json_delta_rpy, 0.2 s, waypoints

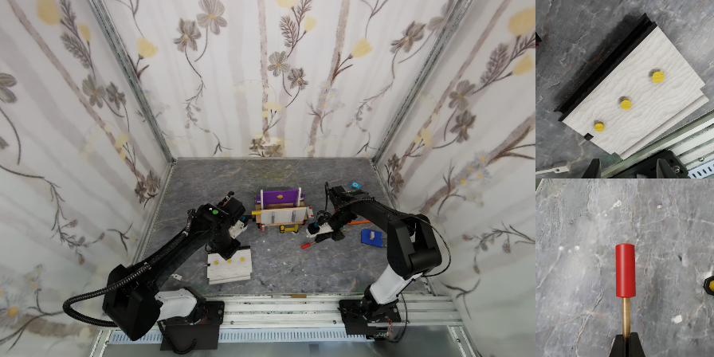R 237 -151 75, -24 48 -85, 93 37 -5, 5. L 168 197 132, 0 -1 -100, -61 -79 1, 39. Camera -127 63 893, 64 -2 -77, -1 -100 1

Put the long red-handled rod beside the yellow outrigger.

{"right": {"position": {"x": 21.1, "y": 49.8, "z": -35.5}, "rotation": {"roll": 0.9, "pitch": -2.3, "yaw": -3.8}, "grip": 0.00}, "left": {"position": {"x": 0.1, "y": 0.3, "z": 0.3}, "rotation": {"roll": 0.5, "pitch": 0.3, "yaw": 0.2}, "grip": 0.43}}
